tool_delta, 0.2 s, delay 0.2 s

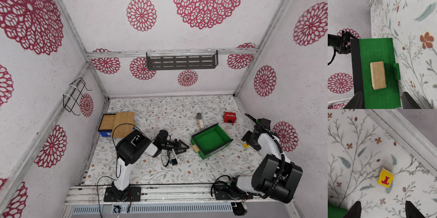R 512 799 375, 26 92 28, 69 2 -73, 55. L 117 836 354, 96 25 -8, -25 97 0, 52. Camera 888, -2 77 64, 100 3 0

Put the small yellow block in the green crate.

R497502519496497504501 L501495498502501503501
